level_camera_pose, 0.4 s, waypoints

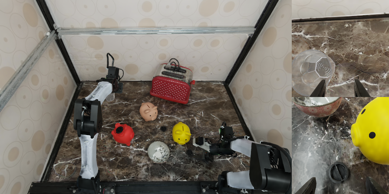R 265 843 327, -75 64 17, 22 -1 98, 72. L -197 761 711, -7 80 60, 100 10 -1, 41. Camera 879, 0 77 64, 100 0 0
R566711332425564517522499598072 L451690428493580560600510499041

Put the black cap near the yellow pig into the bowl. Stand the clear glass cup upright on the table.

R566711332425564517521499598071 L447690432489576564599513501042
